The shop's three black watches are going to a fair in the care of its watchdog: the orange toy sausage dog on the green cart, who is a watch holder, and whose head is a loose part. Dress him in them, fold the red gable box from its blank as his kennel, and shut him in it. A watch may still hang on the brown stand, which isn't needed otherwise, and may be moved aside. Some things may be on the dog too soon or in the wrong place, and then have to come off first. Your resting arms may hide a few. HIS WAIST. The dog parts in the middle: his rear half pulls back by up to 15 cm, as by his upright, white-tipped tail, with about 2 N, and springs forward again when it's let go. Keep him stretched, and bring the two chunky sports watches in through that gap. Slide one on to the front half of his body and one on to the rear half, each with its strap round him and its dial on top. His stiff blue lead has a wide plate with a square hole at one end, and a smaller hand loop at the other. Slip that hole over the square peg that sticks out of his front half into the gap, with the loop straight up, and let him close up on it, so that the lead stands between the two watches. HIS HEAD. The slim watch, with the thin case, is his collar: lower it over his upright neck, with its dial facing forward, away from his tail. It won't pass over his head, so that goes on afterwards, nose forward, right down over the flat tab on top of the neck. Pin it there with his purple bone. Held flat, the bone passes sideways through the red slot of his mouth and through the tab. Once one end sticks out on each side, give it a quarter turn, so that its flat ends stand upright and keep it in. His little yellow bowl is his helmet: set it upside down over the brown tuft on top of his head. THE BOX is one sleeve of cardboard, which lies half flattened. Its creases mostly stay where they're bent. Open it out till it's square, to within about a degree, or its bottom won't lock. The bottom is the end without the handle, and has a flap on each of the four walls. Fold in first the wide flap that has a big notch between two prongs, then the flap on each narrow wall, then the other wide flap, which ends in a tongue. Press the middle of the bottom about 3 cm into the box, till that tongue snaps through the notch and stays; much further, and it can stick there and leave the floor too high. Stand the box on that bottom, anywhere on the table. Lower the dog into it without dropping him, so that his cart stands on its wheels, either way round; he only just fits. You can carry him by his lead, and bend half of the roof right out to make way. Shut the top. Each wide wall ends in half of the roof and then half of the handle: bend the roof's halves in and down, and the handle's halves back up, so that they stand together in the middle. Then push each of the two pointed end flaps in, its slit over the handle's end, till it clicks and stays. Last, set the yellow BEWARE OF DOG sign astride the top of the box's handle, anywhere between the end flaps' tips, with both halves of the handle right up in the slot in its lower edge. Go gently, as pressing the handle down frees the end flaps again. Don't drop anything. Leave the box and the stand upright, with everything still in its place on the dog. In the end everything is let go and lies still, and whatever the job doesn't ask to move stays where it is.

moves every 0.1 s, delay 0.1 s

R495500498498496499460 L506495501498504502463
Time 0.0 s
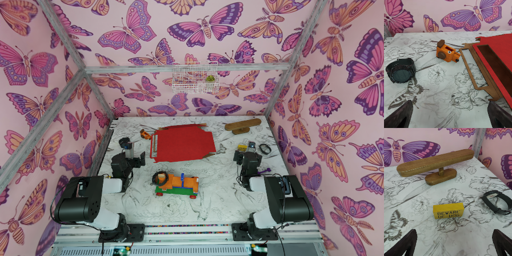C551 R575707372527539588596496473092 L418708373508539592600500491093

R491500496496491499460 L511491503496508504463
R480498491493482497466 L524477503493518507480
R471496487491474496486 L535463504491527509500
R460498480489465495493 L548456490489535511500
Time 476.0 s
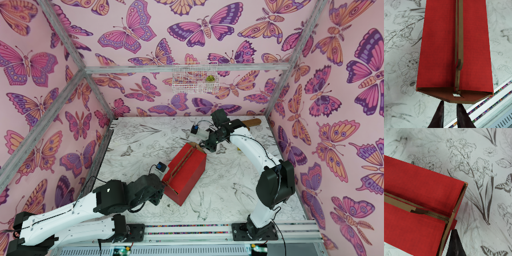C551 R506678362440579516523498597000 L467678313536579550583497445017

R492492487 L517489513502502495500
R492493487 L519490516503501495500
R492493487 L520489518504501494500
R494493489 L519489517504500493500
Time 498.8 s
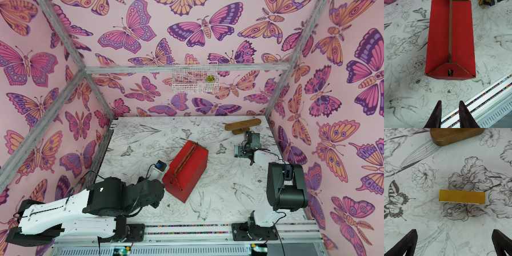C551 R574715378507581558600499490091 L468662308533577555585501447022

R510485506509507498500
R509486505508506497500
R509486504507505497500
R509487503507505497500
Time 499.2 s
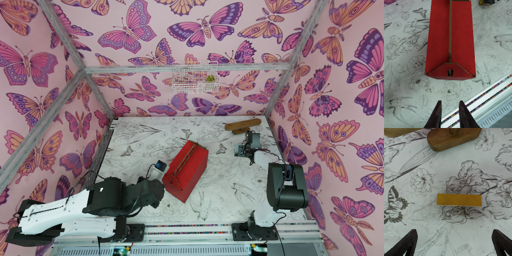C551 R574714378507580559599499489091 L468662308533577555585501447022

R508487503506505497500
R508487503506505497500
R508487503506505497500
R508487503507505498500
R508487503507505498500
R507488503506504498500
R506491503505503498500
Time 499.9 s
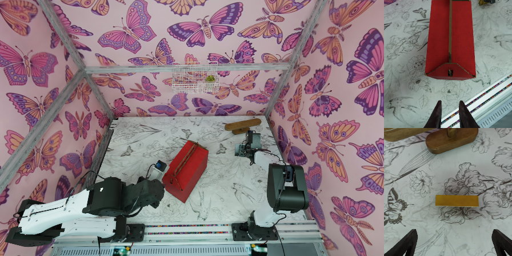C551 R575713379509579561599499487091 L468662308533577555585501447022

R506492503504503498500
R506492503504503498500
R506492503504503498500
R506492503504503498500
R505492503504503498500
R505492502504503499500
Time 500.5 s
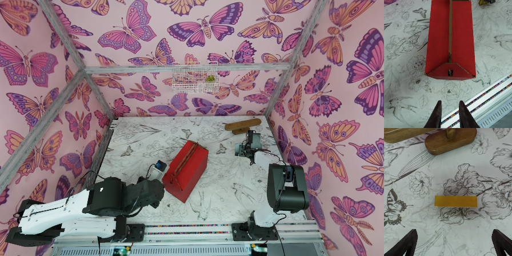C551 R576713379510578561599498486091 L468662308534577555585501447022

R503494502503502499500
R502496501
R502497500
R501498500
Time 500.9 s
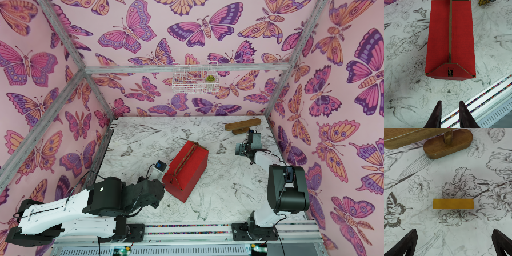C551 R576712379511577562599498485091 L468662308534577555585501447022

R501498500
R502503506
R503509512501500501500
R504515516500500502500
R504519519
R502512517
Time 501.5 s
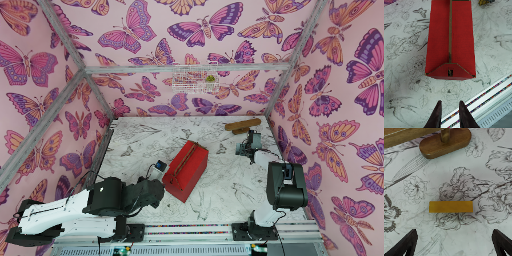C551 R578716381512579560599498484091 L468662308534577555585501447022

R499506517
R499504516503499501500
R499505516
R499506513
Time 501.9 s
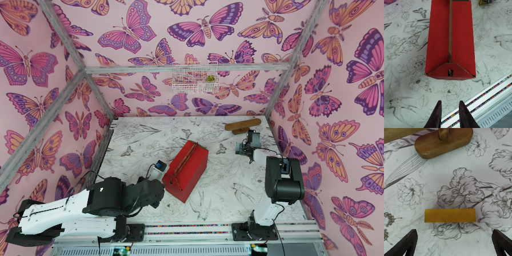C551 R578718384512578561599498484091 L468662308534577555585501447022

R499506512
R500506513
R500507513
R500507512
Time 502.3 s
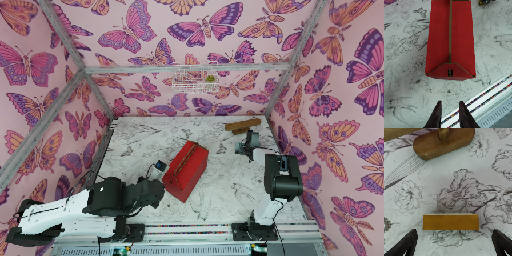C551 R579720386512578561599498484091 L468662308534577555585501447022

R499505510
R499502509
R499501508
R499501507
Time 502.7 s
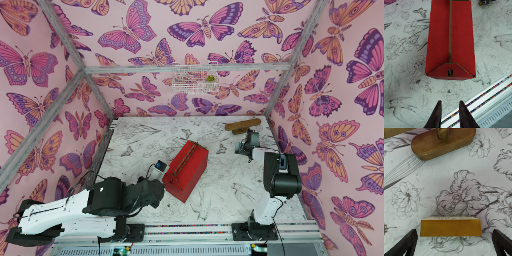C551 R579721387512578561599498484091 L468662308534577555585501447022

R499502506
R499502506
R499502506
R499502505
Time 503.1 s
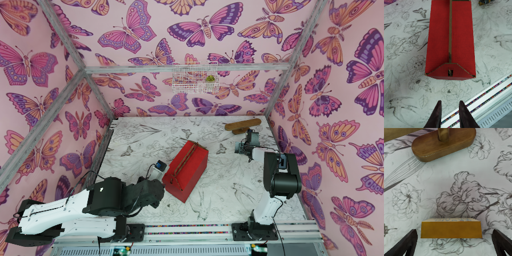C551 R579721387511578562599498484091 L468662308534577555585501447022

R499501504
R499501504
R499501504
R499501504
R499501504
R499501503
hold
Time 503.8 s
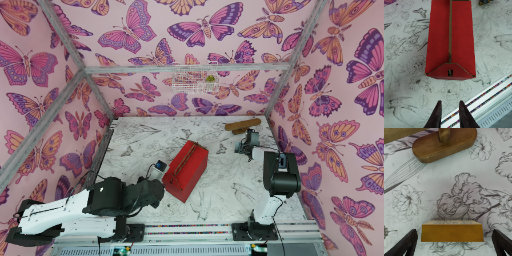C551 R578721388511578562599499484091 L468662308534577555585501447022

hold
hold
R500500500500499500460
R500500500500499500460
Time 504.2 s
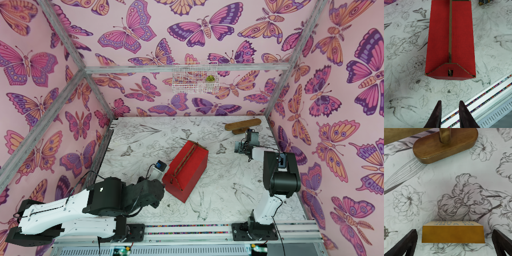C551 R578721388510578562599499484072 L468662308534577555585501447022

R500500500500500500460
R501500500500500500460
R501500500500500500460
R501500500500500499460
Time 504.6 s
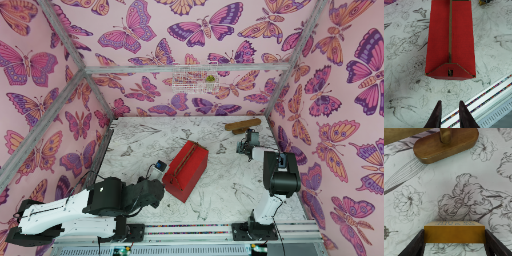C551 R578721388510578562599500485069 L468662308534577555585501447022

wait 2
R500493500
R500486500
R500477500
R500469498
R500466497
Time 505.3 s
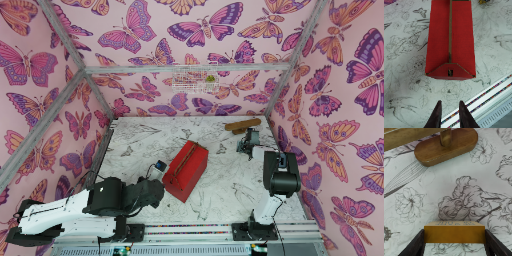C551 R578719389510578562599500485069 L468662308534577555585501447022

R499467496
R500477495
R500487493
R499492493
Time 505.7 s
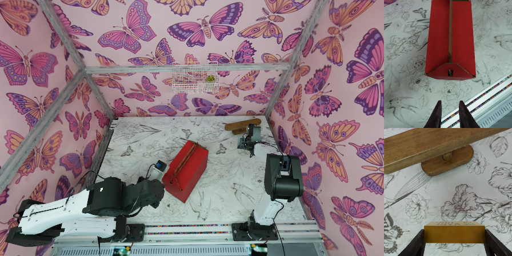C551 R578712390510577563599500485069 L468662308534577555585501447022

R500492495
R500490496
R500490497
R500490497
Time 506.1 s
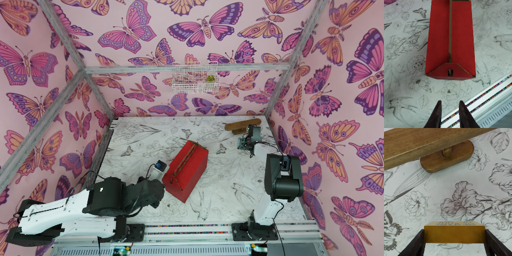C551 R578713389510578561599500485069 L468662308534577555585501447022

R500489497
R500489497
R500490497
R500489498
R500489498
R500489498
R500489498
R500489498
R500490498
R500492499
R499496500
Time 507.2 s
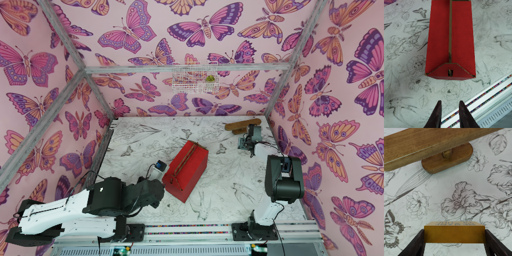C551 R578710389510577563599500485069 L468662308534577555585501447022

hold
hold
hold
hold
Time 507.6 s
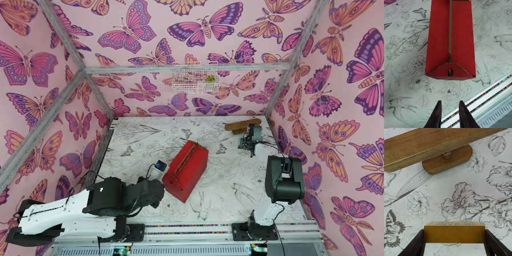C551 R578710389510578562599500485069 L468662308534577555585501447022

R495492499499498500490
R491484498499496500490
R480465497500492500490
R470449495500489500490
R456439489499484500490
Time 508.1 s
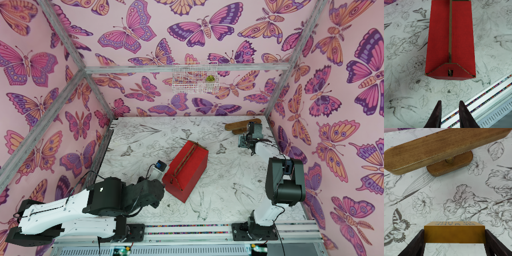C551 R575701389508577563599498489069 L468662308534577555585501447022

R447437483498481501490
R439447473495477501490
R435457467493475500490
R433466461492474500490
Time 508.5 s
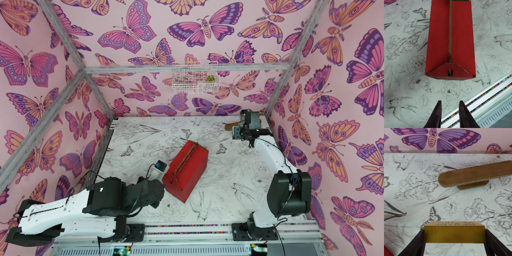C551 R556677386494573568599498511069 L468662308534577555585501447022

R432470457492473499490
R434470452493472499490
R436468449494472499490
R440468444495471499490
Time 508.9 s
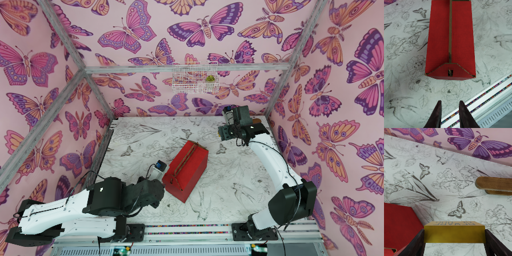C551 R534663375476575561592498539069 L468662308534577555585501447022

R442469440495471499490
R442476437495470499490
R441482437495469499490
R441499449495471499490
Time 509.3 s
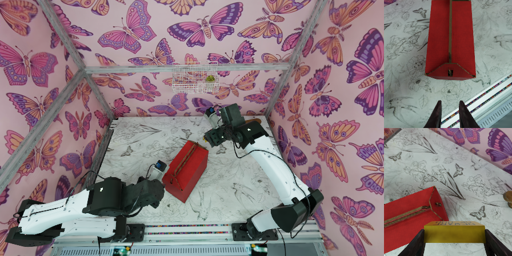C551 R513650357457575551575497566069 L468662308534577555585501447022

R441510462495474499490
R450523478495480498490
R457529490496485498490
R472531498497491499490
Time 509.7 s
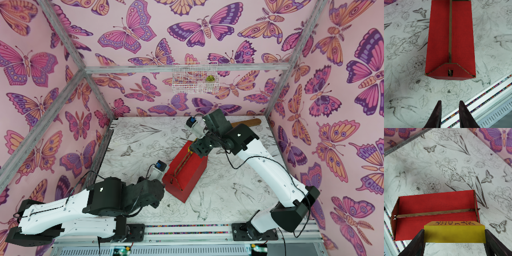C551 R497652346448576538557498582069 L468662308534577555585501447022

R482530501498495500490
R489525502498497500490
R491515502
R492508501
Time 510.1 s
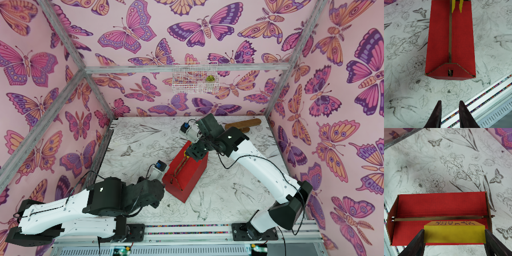C551 R495658346448577536555498584069 L468662308534577555585501447022

R492508500
R493509500
R494509499
R494510499
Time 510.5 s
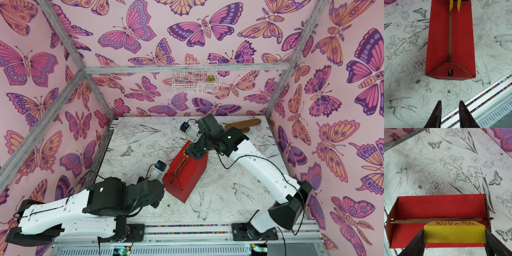C551 R495657347447577536555498584070 L468662308534577555585501447022

R494510499
R494510499
R494510499
R494510499
R495509499
R496507499
R497505500
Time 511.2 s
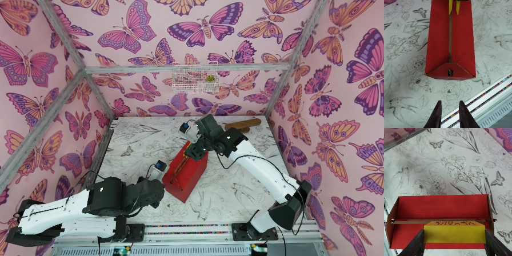C551 R494658346446577535553499585070 L468662308534577555585501447022

R498504500
R499504501
R500503500
R500503500
R500503500
R500502501
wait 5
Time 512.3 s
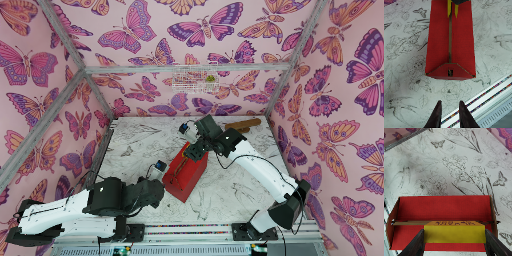C551 R493659346446577534553500585070 L468662308534577555585501447022

hold
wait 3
R499502501500500498490
R498504501500500496490
R498507502501500496490
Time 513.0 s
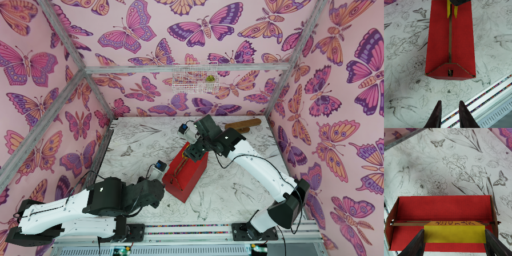C551 R492661347447578533553500585070 L468662308534577555585501447022

R499507501501500496490
R502507501
R502510501
R502512501
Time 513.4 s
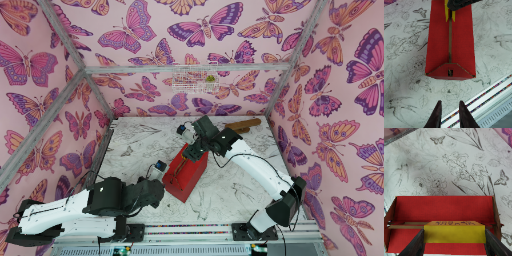C551 R492663347448579533552499585070 L468662308534577555585501447022

R502512501
R501506501
R501504502
R501503502
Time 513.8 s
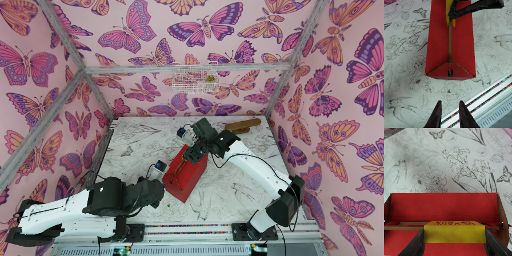C551 R492666347449580532552499585070 L468662308534577555585501447022

R501504501
R502504501
R502501501
R502498501503501501490
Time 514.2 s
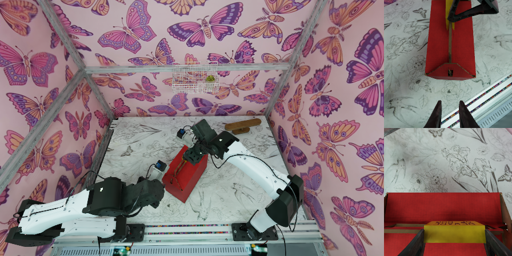C551 R492669347450581531552499585070 L468662308534577555585501447022

R502496501503501501490
R502496500503501501490
R503496500
R503496500
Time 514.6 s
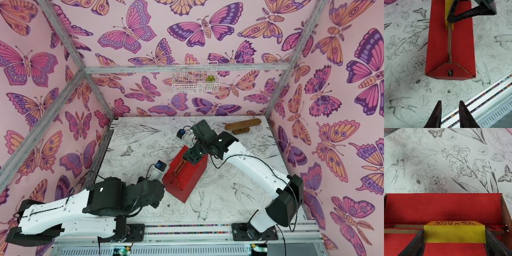C551 R492669347449580532552499585070 L468662308534577555585501447022

R503496499
R503496499
R504496499
R504496499
R503496499
R503496499
R504496499
R504496499
R503496499
R503496499
R504496499
R503496499
R503496499
R504496499
R504496499
R504496499
R504496499
R503496499
R503496499
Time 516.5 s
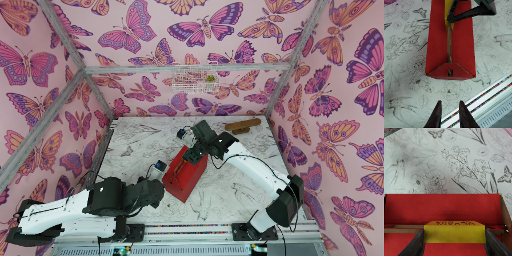C551 R492669347449580533552498585070 L468662308534577555585501447022

R502496499
R501497499
R501497499
R501497499501500500523
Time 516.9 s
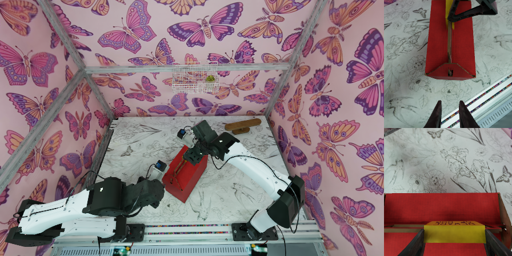C551 R492669347449580533552498585069 L468662308534577555585501447022

R501497499501500500523
R501497499501500500521
R501497499
R501497499
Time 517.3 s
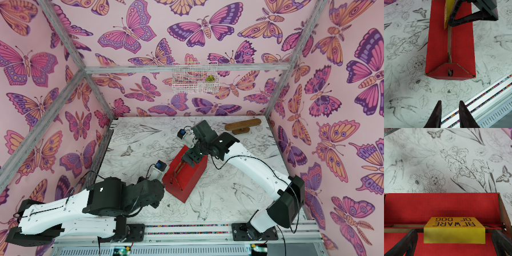C551 R492669347449580534553498585091 L468662308534577555585501447022

R501497499
R501498499
hold
R502495498
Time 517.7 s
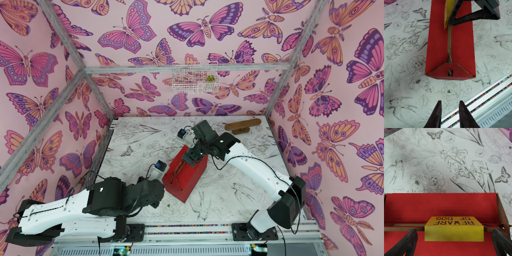C551 R492668347449579534553497585091 L468662308534577555585501447022

R504490497
R507484495
R509477494
R513471492
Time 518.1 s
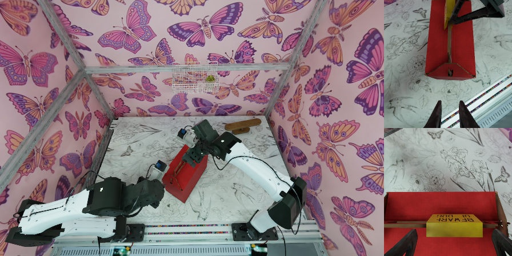C551 R493665346449579534552497585091 L468662308534577555585501447022

R517470490
R519471487
R521472486
R519479488497500499500
